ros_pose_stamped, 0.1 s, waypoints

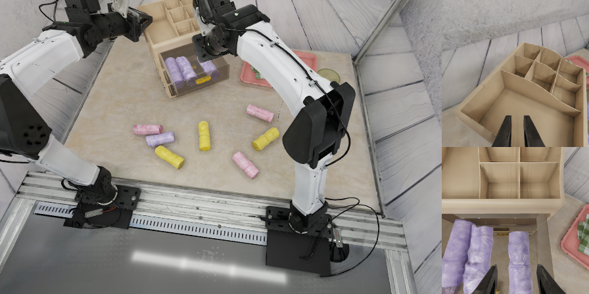R 418 37 259, 57 38 -73, 56 -83 0, 44. L 484 228 292, 82 -45 -35, -49 -87 -2, 13. Camera -102 -77 708, 42 6 -91, 14 -99 0
right_pose: {position: {x: 0.4180, y: 0.0369, z: 0.2586}, orientation: {x: -0.889, y: -0.272, z: -0.353, w: 0.109}}
right_gripper: {position: 0.0439}
left_pose: {position: {x: 0.4843, y: 0.2278, z: 0.2923}, orientation: {x: 0.793, y: -0.212, z: 0.555, w: 0.137}}
left_gripper: {position: 0.0127}

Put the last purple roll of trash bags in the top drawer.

right_pose: {position: {x: 0.3433, y: 0.0337, z: 0.2698}, orientation: {x: -0.868, y: -0.357, z: -0.324, w: 0.117}}
right_gripper: {position: 0.0437}
left_pose: {position: {x: 0.4852, y: 0.2319, z: 0.2711}, orientation: {x: 0.811, y: -0.199, z: 0.534, w: 0.135}}
left_gripper: {position: 0.0119}
